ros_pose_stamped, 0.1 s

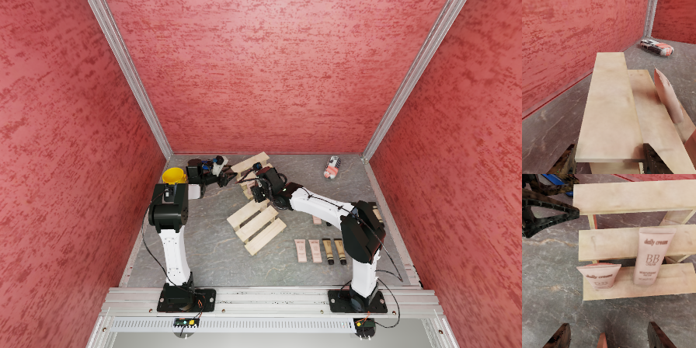R 405 50 150, 63 36 -69, 50 -86 2, 61. L 525 180 118, 54 -81 -20, -83 -55 -1, 51. Camera -120 50 894, 63 -1 -78, 0 -100 1
right_pose: {position: {x: 0.4054, y: 0.0501, z: 0.1502}, orientation: {x: -0.887, y: -0.242, z: -0.383, w: 0.096}}
right_gripper: {position: 0.0606}
left_pose: {position: {x: 0.5251, y: 0.1796, z: 0.1180}, orientation: {x: 0.683, y: -0.368, z: 0.557, w: 0.296}}
left_gripper: {position: 0.0514}

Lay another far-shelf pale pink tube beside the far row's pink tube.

right_pose: {position: {x: 0.4179, y: 0.0683, z: 0.1584}, orientation: {x: -0.870, y: -0.229, z: -0.421, w: 0.113}}
right_gripper: {position: 0.0619}
left_pose: {position: {x: 0.5252, y: 0.1796, z: 0.1180}, orientation: {x: 0.683, y: -0.368, z: 0.557, w: 0.297}}
left_gripper: {position: 0.0433}
